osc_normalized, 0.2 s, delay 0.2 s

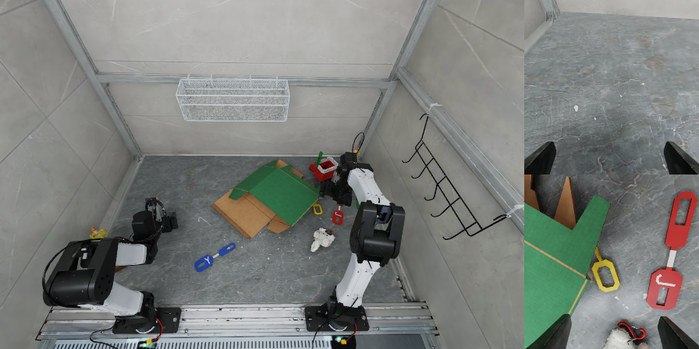R 402 -341 102, 22 11 -97, -28 -95 -17, 74. L 361 339 56, 88 11 -47, 13 -99 0, 94. Camera -124 -42 876, 65 -2 -76, -1 -100 2

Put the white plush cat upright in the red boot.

[-0.144, 0.030, -0.029, 0.020, 0.126, -0.140, -0.80, 0.000, 0.000, 0.000, 0.000, 0.000, 0.000, -1.00]
